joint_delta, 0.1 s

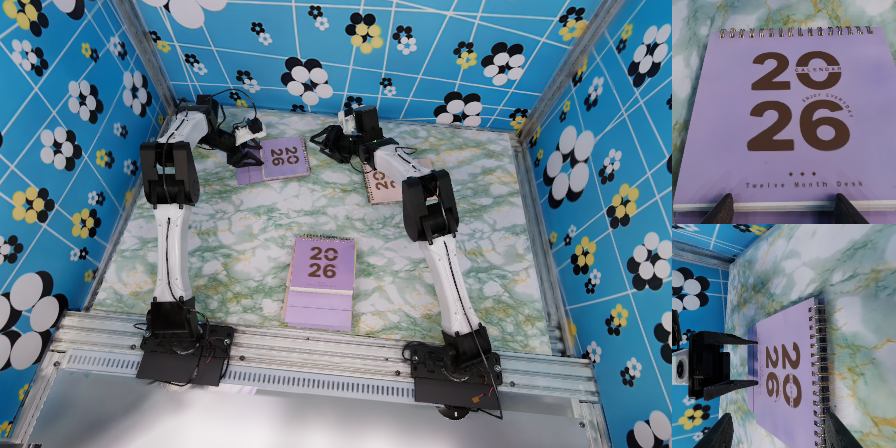R joints 25 152 124 -8 -39 50, 563 66 74, 32 84 -44, 11 -50 -86, 53. L joints 7 152 129 -56 48 78, 546 249 23, 21 -71 -67, -97 -26 -2, 58. Camera -160 -27 883, 50 2 -87, 9 -100 3

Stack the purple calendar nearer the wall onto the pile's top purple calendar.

R500502503493492493499 L483515510510480466499
